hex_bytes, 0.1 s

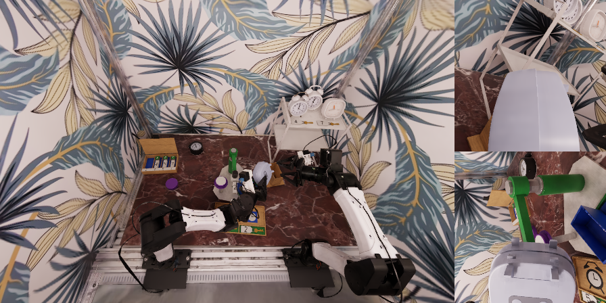R 247 607 388, -76 46 46, 40 89 -23, 72. L 158 644 362, 49 0 87, 74 -52 -42, 39. Camera 887, 2 79 62, 100 -3 0

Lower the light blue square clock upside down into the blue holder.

75478087B9467EF7FF2298B27E57A97A27616BABC2
